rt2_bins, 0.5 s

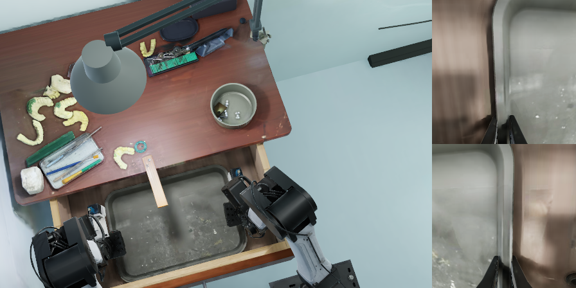R 264 -110 -137, 32 15 -94, -2 -99 -16, 15. L 268 240 -137, 30 -19 -93, -5 -98 18, 14. Camera 9 19 1354, 29 -8 -95, -27 -96 0

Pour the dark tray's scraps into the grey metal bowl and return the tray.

0 128 128 128 128 128 127 141 128 128 127 129 128 128 141
